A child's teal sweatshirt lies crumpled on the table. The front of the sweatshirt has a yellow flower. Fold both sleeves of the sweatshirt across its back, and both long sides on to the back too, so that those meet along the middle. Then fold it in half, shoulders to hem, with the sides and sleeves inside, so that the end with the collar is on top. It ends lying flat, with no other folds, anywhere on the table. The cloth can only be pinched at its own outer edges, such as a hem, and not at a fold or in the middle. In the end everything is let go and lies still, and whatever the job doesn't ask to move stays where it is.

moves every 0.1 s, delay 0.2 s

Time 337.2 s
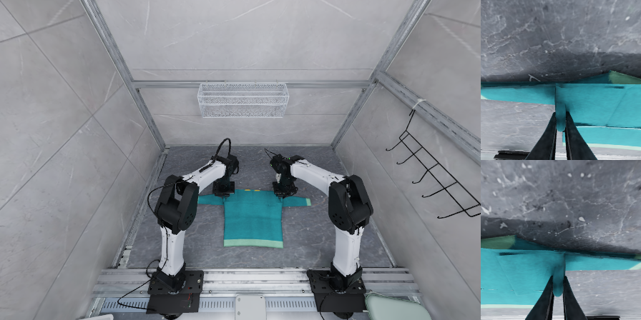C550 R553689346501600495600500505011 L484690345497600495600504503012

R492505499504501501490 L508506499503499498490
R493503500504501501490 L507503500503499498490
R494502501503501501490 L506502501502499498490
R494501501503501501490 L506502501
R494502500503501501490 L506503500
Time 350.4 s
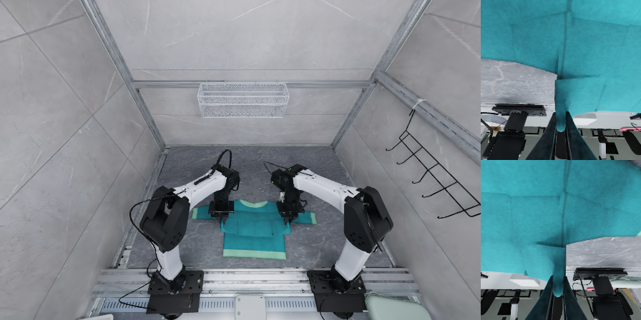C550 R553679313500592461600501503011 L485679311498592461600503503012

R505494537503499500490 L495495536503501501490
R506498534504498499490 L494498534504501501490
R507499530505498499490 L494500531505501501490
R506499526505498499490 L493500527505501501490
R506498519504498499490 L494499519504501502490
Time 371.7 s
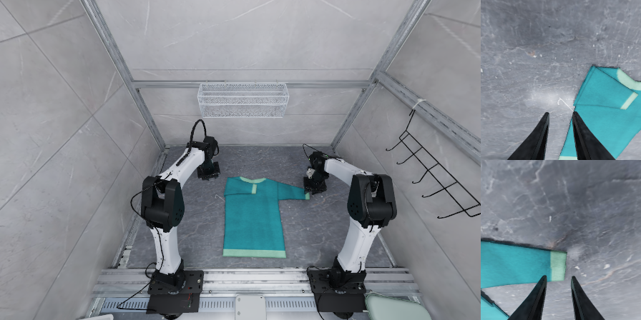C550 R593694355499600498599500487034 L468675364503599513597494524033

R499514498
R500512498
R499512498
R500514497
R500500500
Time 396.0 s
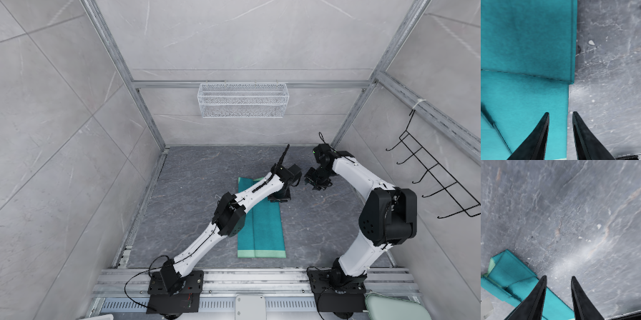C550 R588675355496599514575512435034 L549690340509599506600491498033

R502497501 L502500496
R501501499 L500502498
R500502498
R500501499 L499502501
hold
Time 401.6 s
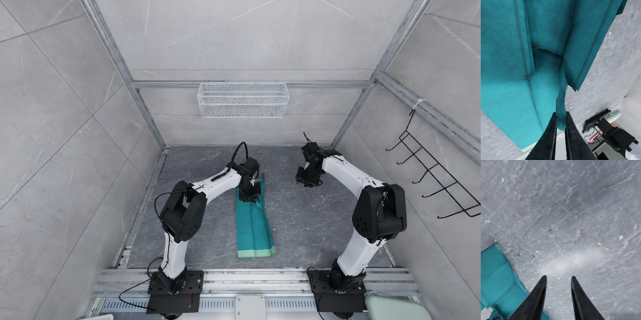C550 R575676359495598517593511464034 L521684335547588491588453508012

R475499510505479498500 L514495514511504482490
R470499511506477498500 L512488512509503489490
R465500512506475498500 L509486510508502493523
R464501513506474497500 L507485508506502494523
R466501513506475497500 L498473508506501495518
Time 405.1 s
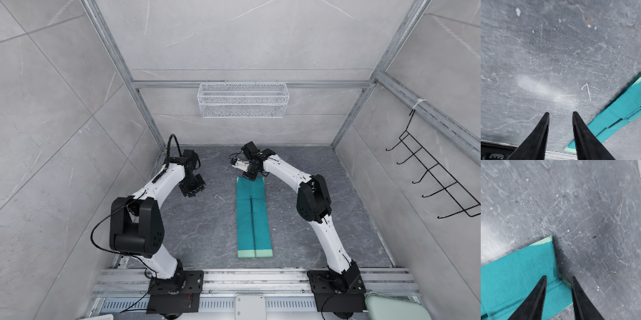C550 R511685379477593530538480590034 L453676344506599510582489557033

R492500500502495498500 L485492501503494505500
R492500500502495498500 L486491501503494505500
R492500500502496498500 L486491501504495505500
R493499500502497499500 L489491501504496504500
R495499499 L492491501503497503500
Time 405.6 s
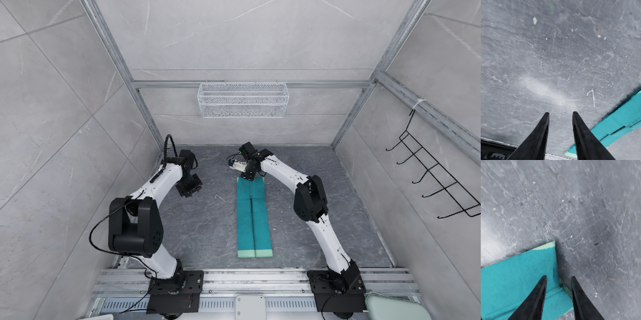C550 R508686379476592530532478592034 L449676344502599510579492560033

R497499499 L494491503503497502500
R497499499 L495491503503497502500
R497499499 L495491503503497502500
R497499499 L496491503503498502500
R498499499 L496492503503498502500
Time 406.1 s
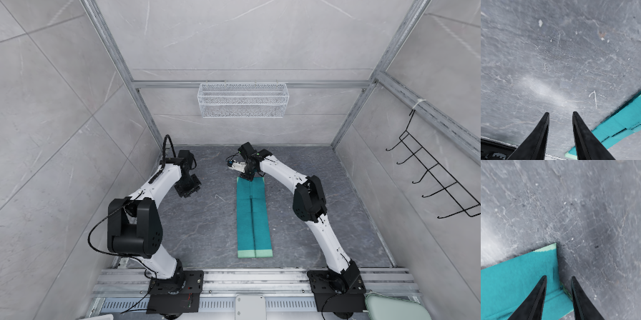C550 R507686379476592530531478593034 L448676344501599510579493561033

R498499500 L497492502503499502500
L498494502
L499497502
L500499502
hold
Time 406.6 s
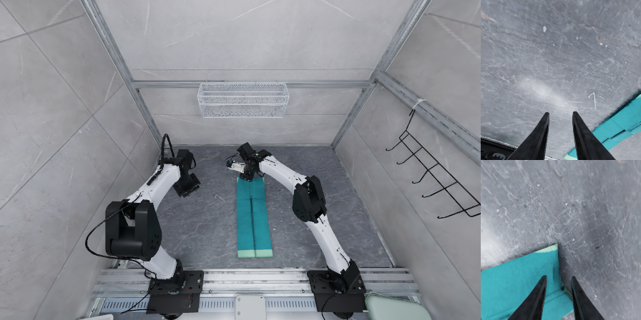C550 R507686379477592530530477593034 L447674344499599513578493562033

hold
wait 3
R499502500500500499500
R498505500
R497507500501500498500
R496510500
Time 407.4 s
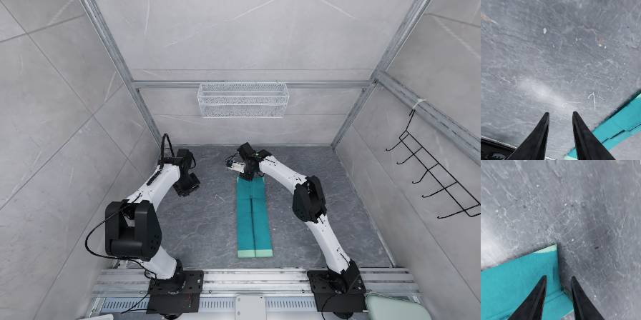C550 R507686379477592531530477592034 L447674345499599513578493562033

R495511500502500497500
R496513500501500497500
R497514500501501497500
R499513500
R500512501
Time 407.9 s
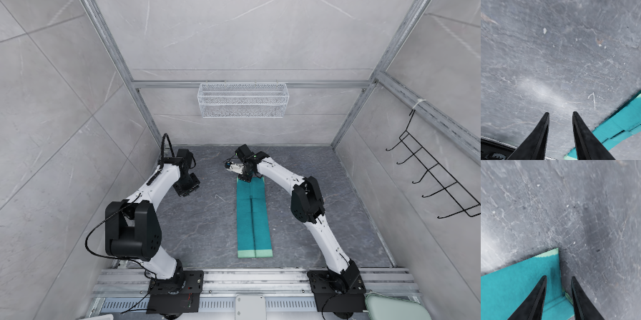C550 R505688379479592533529474592034 L447674345499599513578493562033

R501513500
R502516499
R502518498
R501517498
R501518498
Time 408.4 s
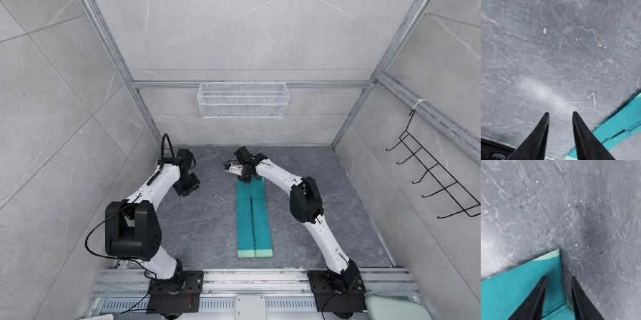C550 R505690379479592534529472592034 L447674345499599513578493562033

R502519498
R503521496498501498500
R504521494497501497500
R505523493496501497500
R506526491495501496500
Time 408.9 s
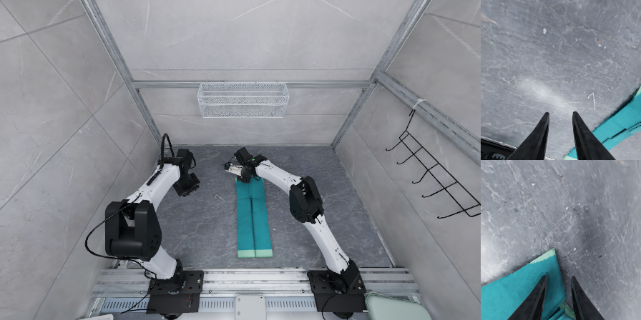C550 R504692381478590537530470591034 L447674345499599514578493562033

R506528490495500496500
R507531489494500496500
R500500500500500500500
R500500500500500500500
hold
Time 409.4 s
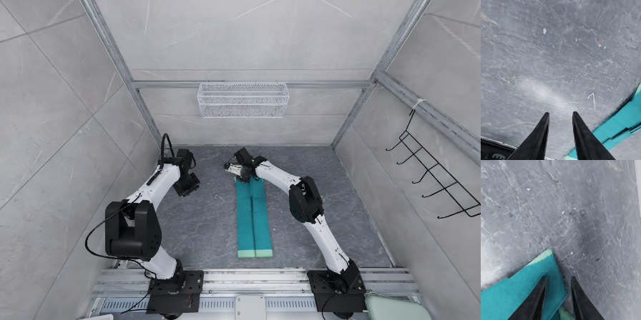C550 R503692383476589540530468590034 L447674345499599514578493562033

R501502498
R500503496499500499466
R499504493499500499466
R499506491499500499486
R498507489499500500488
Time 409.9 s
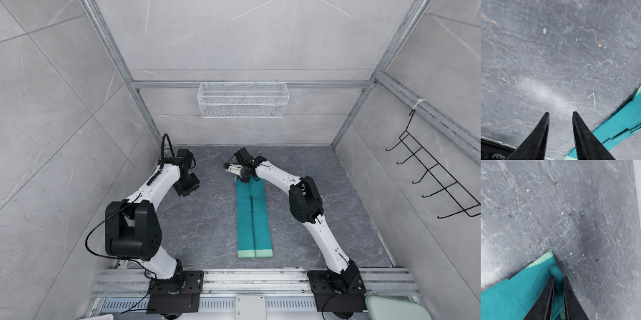C550 R502692383476588540530468590012 L447674345499599513578493562033

R499503491499500500488
R503503490498501499488
R504502491497501498490
R505502491497501498490
R505502490497501498490
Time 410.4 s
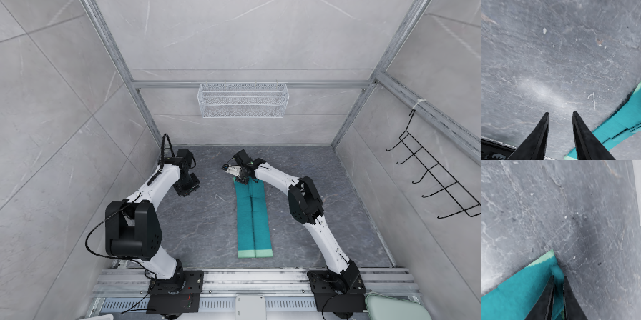C550 R501693382474587542530466589012 L447674345499599513578493562033

R505503490496501498490
R504502491497501498490
R504502493497501498490
R504502494
R504503496
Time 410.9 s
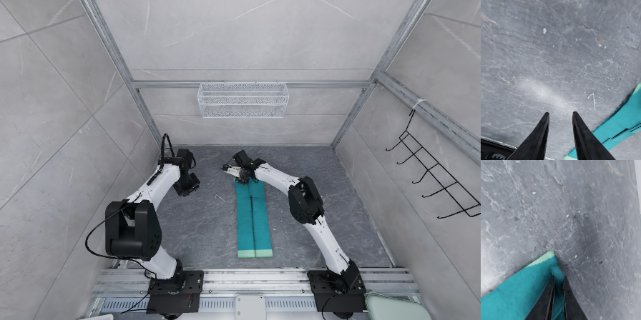C550 R501693381475588541530467589012 L447674345499599513578493562033

R503503497
R502502498
R502503499
R501502499
R501502500
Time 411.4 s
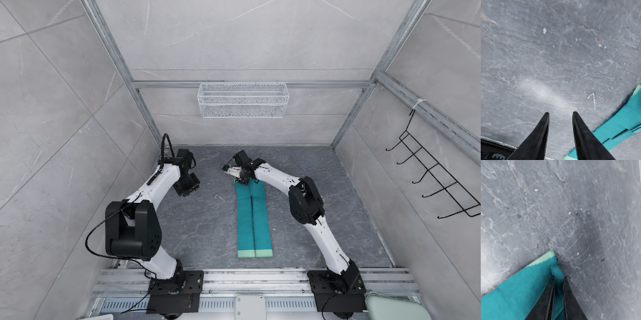C550 R501693380476588540531468590012 L447674345499599513578493562033

R501502500
R501502500
hold
hold
hold
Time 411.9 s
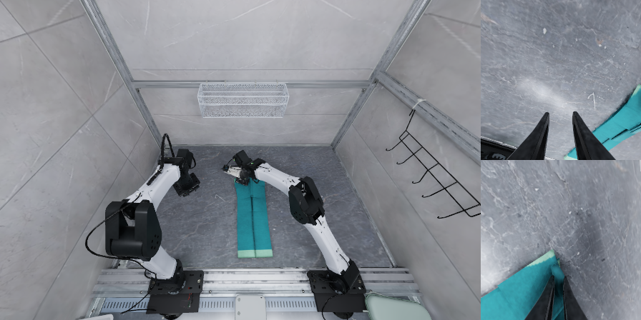C550 R502693380476589540531468590012 L447674345499599513578493562033

hold
hold
hold
hold
hold
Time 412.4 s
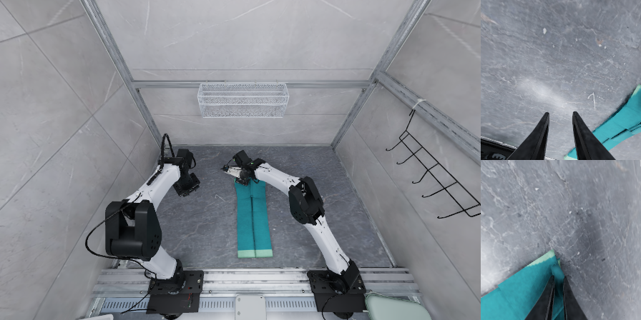C550 R502693380476589540531468590012 L447674345499599513578493562033

R505482494500499497490
R509463487499499494490
R513445482499498492490
R511429482501497492490
R508415483504497494490
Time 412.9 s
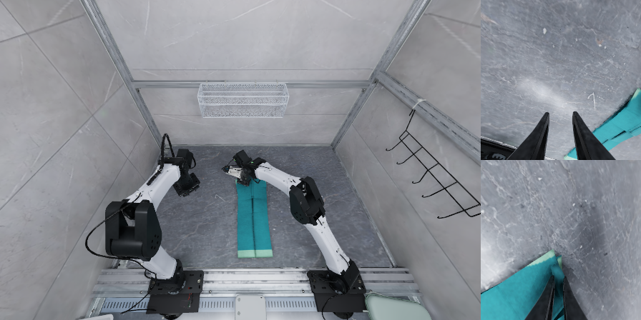C550 R505692377482592536529470591011 L447674345499599513578493562033

R503425492506497498490
R505425491506498498490
R502432481507497498490
R497432471508495499490
R491438460508493500490
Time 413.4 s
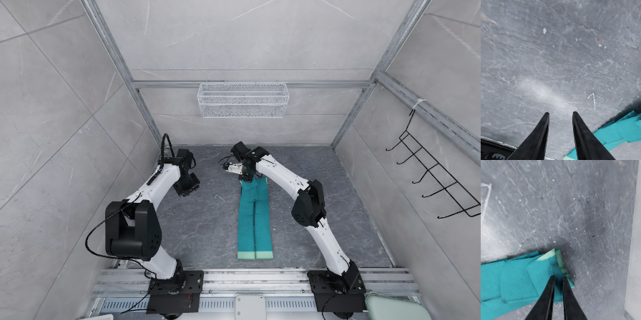C550 R508671370491594533523469592011 L447674345499599513578493562033

R486435457509493502490
R485435458511493503490
R486438460511495504490
R491451461514495505490
R496462463517496507490
